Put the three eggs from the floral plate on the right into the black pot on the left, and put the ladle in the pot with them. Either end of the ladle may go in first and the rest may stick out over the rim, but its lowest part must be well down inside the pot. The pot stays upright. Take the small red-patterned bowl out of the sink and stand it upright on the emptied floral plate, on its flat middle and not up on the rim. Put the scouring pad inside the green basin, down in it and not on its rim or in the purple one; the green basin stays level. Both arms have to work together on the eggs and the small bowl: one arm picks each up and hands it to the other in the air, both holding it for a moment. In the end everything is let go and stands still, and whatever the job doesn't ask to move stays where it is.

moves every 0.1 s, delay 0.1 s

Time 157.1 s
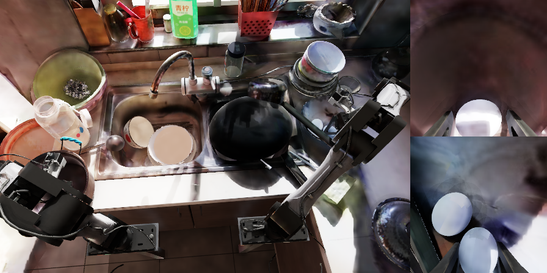C563 R614708365462592504590536526044 L387706308505599516600496495065

R529454489497507488500 L499427500
R504457485501503493500 L523433504502505495500
R480461484505499498500 L548442508504510489500
R456452481511496502500 L574461516508516483500
R451439486519495500500 L589472526512521480500
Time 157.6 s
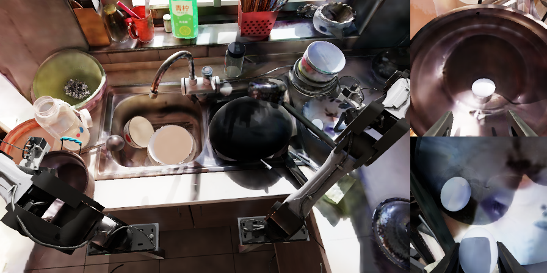C563 R614698358465594501591534523044 L391683312505598520599497490065

R446433494524495500500 L594479531515523478507
R441434498526495501500 L596484530517523477507
R434446499522496506500 L595484525518524475505
R428456498518498509500 L592481523520525475500
R424465497513500513500 L587478519521526475500
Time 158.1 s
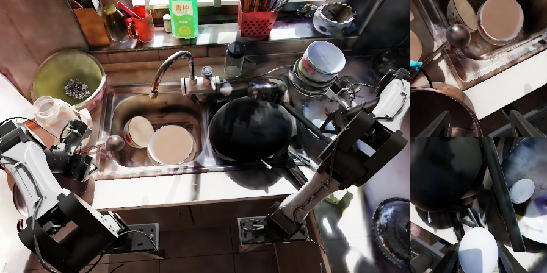C563 R590678351460590516588533535044 L423677325533589532588483455073

R420470495508502515500 L584476515521527475500
R418476494503504518500 L578474512522527475500
R416481493499506520500 L573472511525528476500
R415485492496508521500 L569471510526529477506
R415487492494509522500 L567469508528530477506
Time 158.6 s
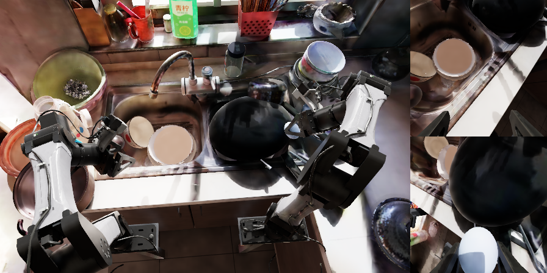C563 R558674344444582510579550535044 L451671328565570530561476424076

R417488494494510522500 L566468507528530477505
R419489498494511522500 L565467505528530476500
R419489500494512523500 L566471505526527477500
R419489502494513524500 L566474506524525478500
R419487503494513525500 L561483507518517483500
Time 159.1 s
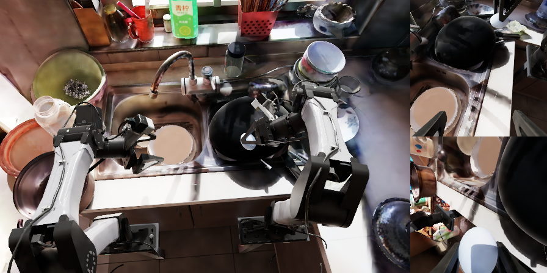C563 R525675335429570498568570520044 L475666329586548517525489404080

R419485506494513525500 L555487510514510486500
R431482510496512524500 L536486510510504489500
R441479513498511522500 L521482510509501492500
R464476518502509518500 L509480510508500494500
R479474517506506515500 L506484505507501495500
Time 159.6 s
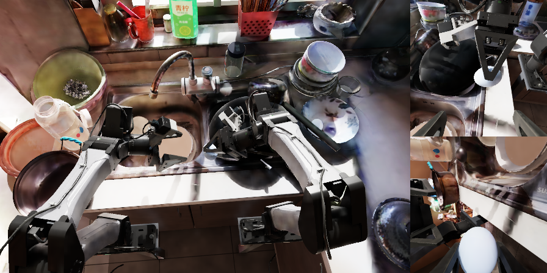C563 R500679330419558495558581500044 L488666331591539513517494402080

R489474515508504512500 L505487502506501496500
R493477510509502510500 L505488500506502497500
R494480507509500509500 L505489499506502497500
R494480505509499509500 L504489499505502497500
R494480504509499509500 L504489499505502497500
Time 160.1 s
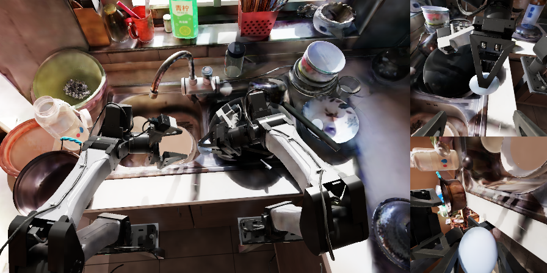C563 R499677333417555499555583497044 L488666332591538514517495402080

R495481504509499508500 L504490498505502497500
R495481504510499508500 L504490498505502497500
R495481503510498508500 L504490498505502497500
R495481503510498508500 L504490498505502497500
R495481503510498508500 L504490498505502497500
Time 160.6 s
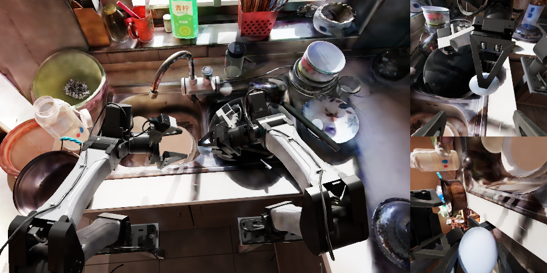C563 R499677334417555499555583496044 L488665332591538515518495402080

R495481503510498508500 L504491498505502498500
R495481504510498508500 L504493498504503498500
R495481503510498508500 L504493498504503498500
R495481504510498508500 L504493498504503498500
R495481503510498508500 L504493498503502498500
R495481503510498508500 L504493498503503498500
R495481503510498508500 L504493498504503498500
R495481504510498508500 L504493498504503498500
R495481504510498508500 L504493498503503498500
R496483504509499507500 L504493498503503498500
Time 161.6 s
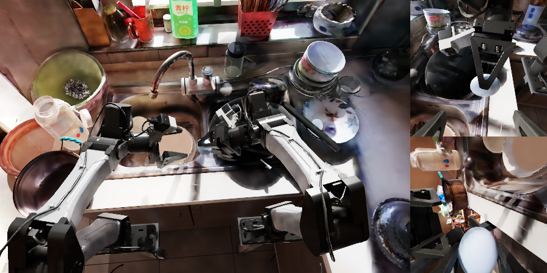C563 R499676333416554499554584498044 L488665332592537515518497402080

R496486504508499506500 L504493498503503498500
R497486504508499506500 L504493498503503498500
R497486504508499506500 L504493498503503498500
R497487504507499505500 L504493498503502498500
R497487504507499505500 L504493498503502498500
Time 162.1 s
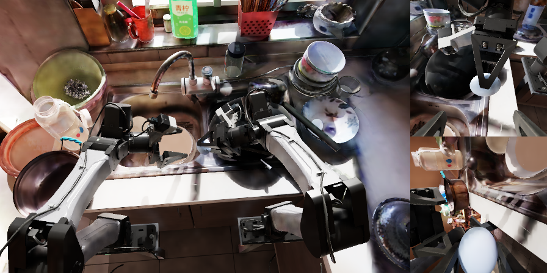C563 R498675333415553499553585498044 L488665332592537515517497402080

R497487504507499505500 L503494498503502498500
R497487504507499505500 L502494498503502498500
R497487504507499505500 L502495498502502498500
R497487504507499505500 L502495498
R497488504507500505500 L502495498
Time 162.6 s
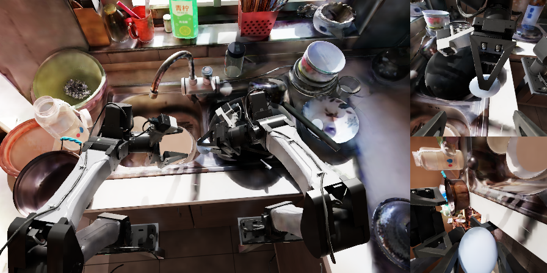C563 R498674334414552500552586500044 L488664332592537515517498401080

R498492504505500503500 L502495498
R499496503503500502500 L501495498
R500499502 L501495499
L501496499
L501496500
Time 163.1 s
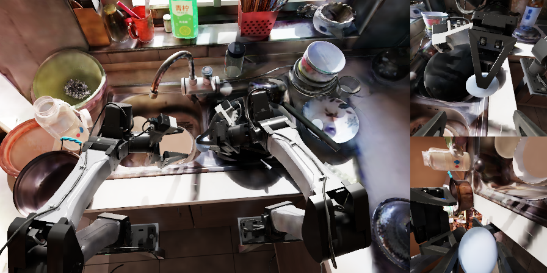C563 R497672334413549501549587504044 L488664332592536514516497401080

L501497500
L501497500
L500497500
L500497500
L501497499
L501497500
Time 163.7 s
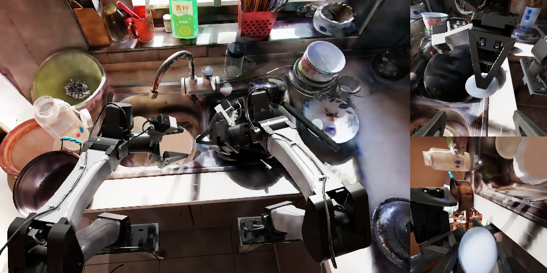C563 R497672334413549501549587505044 L488664332592536514516498401080

L500497500
L500497500
L500497500
L509499500502500500500
L518500499
L524507502
L524517507498496502500
L521520513497494503500
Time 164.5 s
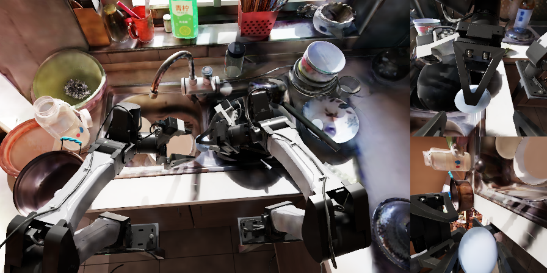C563 R497672334413549502549587505044 L496663329594534509509501400080

L520519516497493503500
L517517516498492503500
L516515515499492502500
L509513513499493502500
L503511513499493502500
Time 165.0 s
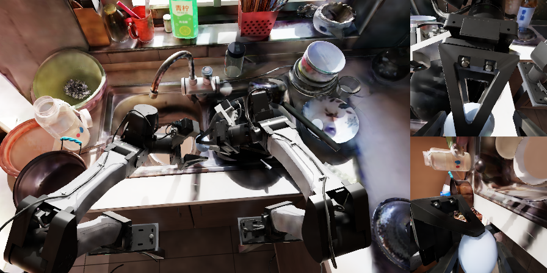C563 R497672334413549502549587505044 L504667331594534509510499400080

L499507511500493502500
L497505508500494502500
L497506507500494502500
L497507507500495502500
L497507507500495502500
L497506506500495502500
L497506506500495502500
L497507506499495502500
L497507506499495502500
L497507506500495502500
L497507506500495502500
L497507506499495502500
L497506507499495502500
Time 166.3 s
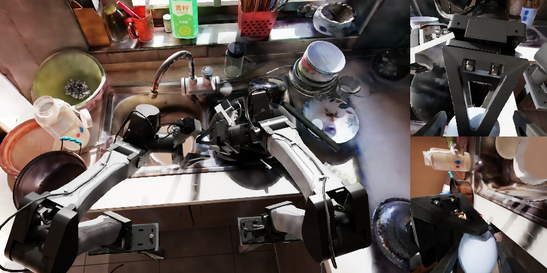C563 R497672334413549502549587505045 L504667332594534510511500401080

L497506507500495502500
L497506507500495502500
L497506507500495502494
L497506507500495502494
L497506507500495502489
L497506506499495502489
L498504504499496502489
L499502503499498501489
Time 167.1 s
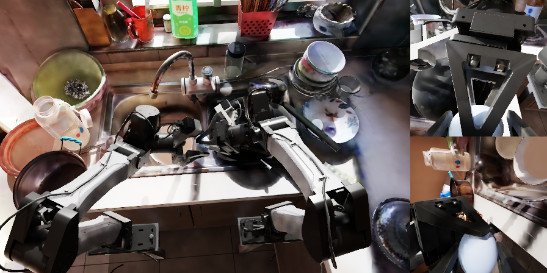C563 R497672334413549502549587505045 L503668333593535513514500401062

L499501502500499500489
L500500500500500500489
L500501500499500500489
L500501500499500500494
L500500500499500500494
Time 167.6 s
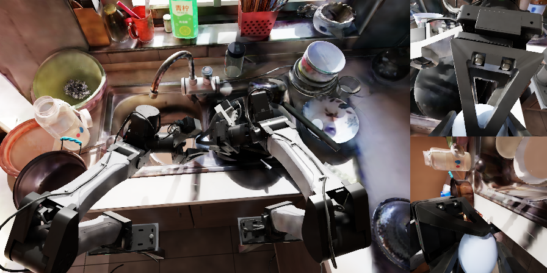C563 R497672334413548501548587504045 L503668333592536514515500401057

L500501500499500500494
L500501500499500500504
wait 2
R500500501500500500522
R500500500500500500522
R500500500500500500514
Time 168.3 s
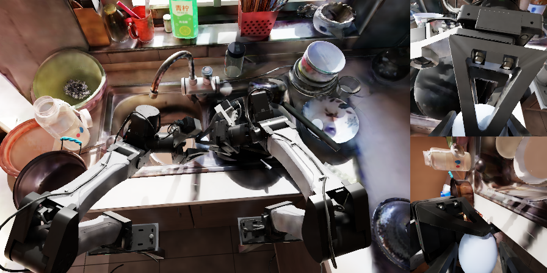C563 R497672334413548501548587504065 L503668333592536514515500401057

hold
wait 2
R513494500 L486500498
R526488499500501499500 L473500496
R548485502498502496500 L451502491499498503500
R561483502498502494500 L437502483498498505500
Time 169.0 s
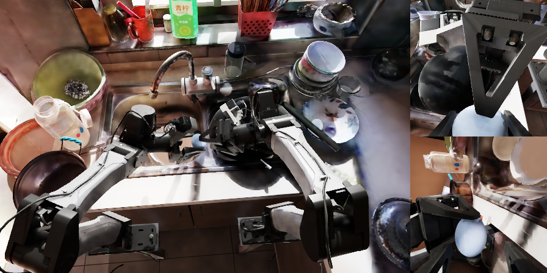C563 R505670337413550506550587503066 L496669335591537519520500402057

R568495503494502490500 L430505476495497510500
R568508499491502488500 L431507471492496513500
R566516498488502486500 L432505470491495516500
R568518500488502483500 L434504467490494517500
R569518503488503482500 L434506465488493518500
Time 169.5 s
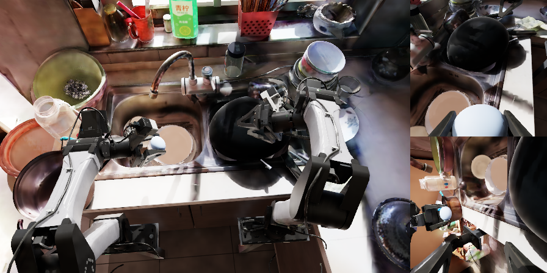C563 R535671348422561516561579493066 L465671334578553534539502408057

R569518505488504481500 L434508465486492519500
R570519506486506481500 L434508465484491519500
R571518507485507482500 L436505465483490518500
R573518508483510482500 L437500465481489517500
R573517507482512482500 L437497465480487516500
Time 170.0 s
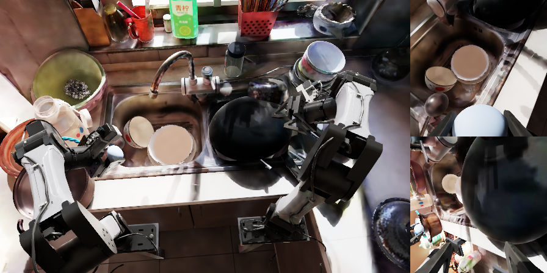C563 R564676358441578521575563478066 L433675328551576541560503420057

R573516507480516483500 L438493465478485514500
R574515507478519483500 L439491465477483513500
R575514507477523483500 L440489464475481511500
R575514506476526483500 L441487464475479510500
R565521502475525486500 L447493465476478508500
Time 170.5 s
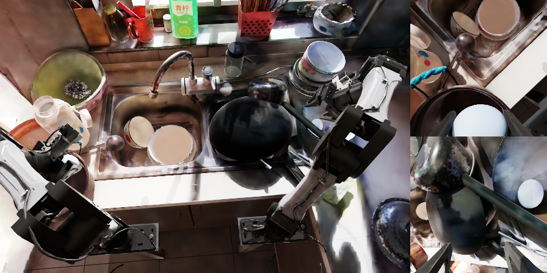C563 R594679369466591522579540453066 L403672320521592533579504438057

R555529499475523489500 L452499467478479506500
R530541492476517495500 L469515473482485501500
R510547488478511500500 L479525480487491499500
R501535486483506501500 L491520486492495499500
R501523487488504500500 L498513490495498498500
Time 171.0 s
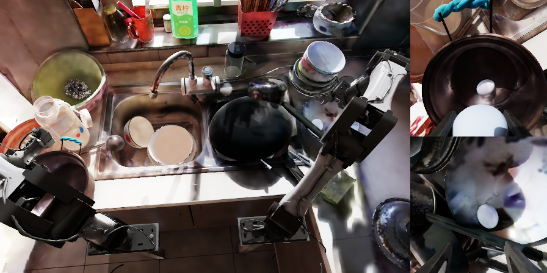C563 R607690372476596511570525433066 L388677314510597520588500453057

R501516490490502499500 L501505492496498498500
R501513490491501499500 L503502492496499497500
R501512491492501499500 L505502492496499497500
R500512491492501499500 L505502492496499496500
R500512491492500499500 L505502492496499496500
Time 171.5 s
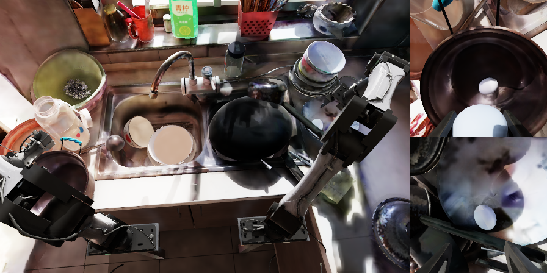C563 R607691372477597511569524432066 L387678314509598519589501454057

R500512491492500499500 L506502492496499496500
R500512490492500500500 L506502492497499496500
R499512490492500500500 L506501492497499496500
R499512491492500500500 L506501492497499497500
R499512490492500500500 L506501492497499496500
R499512490492500500500 L506501492497499496500
R499512490492500500500 L506501492497499496500
R499512490492500500500 L506501492497499496500
R499512490492500500500 L506501492496499496500
R499512491492500500500 L507501493497500496500
R498510493493500500500 L507501494497500496500
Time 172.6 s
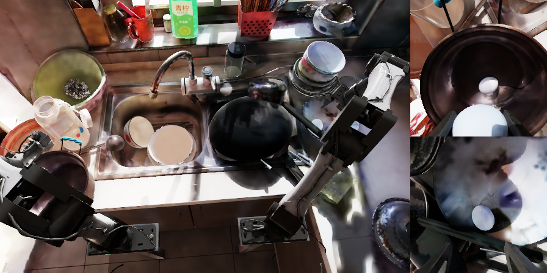C563 R608692371478597508569521431066 L386678313509598519589501454057

R497506494495500501500 L507501494497500497500
R496502495497500501500 L507501494497500497500
R496501495497500501500 L507501494497500496500
R496501496 L508501494497500496500
R497500497 L508501494497500496500
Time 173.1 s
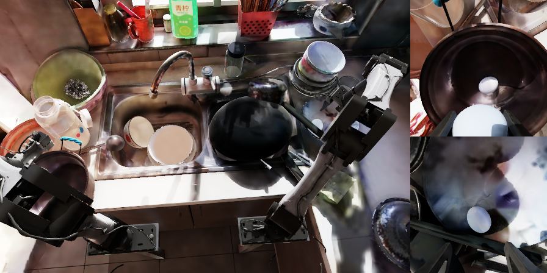C563 R608694371478597506569520430066 L386678313509598519589501454057

R496500497 L508501494497500497500
R496499497 L508501494497500496500
R496500497 L508501494497500496500
R496499497 L508501494497500496500
R496500497 L508501495497500496500
R496499497 L508501495497500496500
R496499497 L507501495497500497500
R496499497 L507500495497500497500
R496499497 L507500495498500497500
R493504497 L515501502506498494500
R491508496499500500500 L523502509515495492500
R490516497 L524511518525492491500
R495517502502500498500 L518513529534490494500
R500518508504500496500 L509518537539489497500
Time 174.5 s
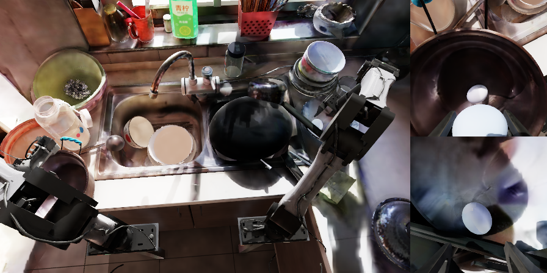C563 R604701367474597499568518429066 L393684313516594531592497461057

R502522510504500496500 L503522542542488498500
R502521510504500496500 L497528538535491500500
R502519511504500497500 L492531532527494501500
R503512509504500497500 L487521527520497504500
R504507508504501497500 L487515521515499504500
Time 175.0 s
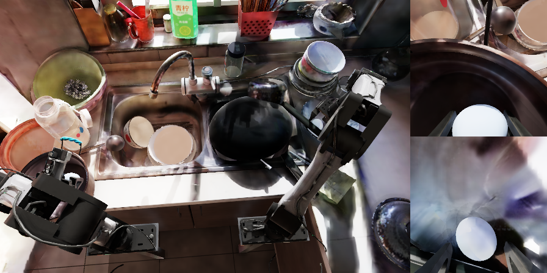C563 R602709368475597500569517430066 L397701320516580558596500473057

R504504506503501498500 L488509516512500505500
R505501506503501498500 L491508513510501504500
R505500506503500498500 L495504511508501502500
R505500506503500498500 L497499510508501501500
R504500505503500499500 L495497507505500503500
